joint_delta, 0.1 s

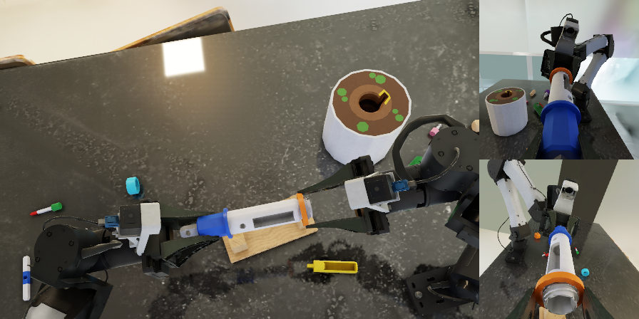R joints 39 47 33 8 -47 -17, 141 -77 300, 8 99 -8, 98 -6 21, 44. L joints -35 63 25 46 59 -10, 153 63 288, -8 -99 8, -100 8 4, 30. Camera 5 8 844, 39 -2 -92, -24 -97 -8

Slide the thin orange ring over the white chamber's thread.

R518517505516521508456 L500500500500501500470
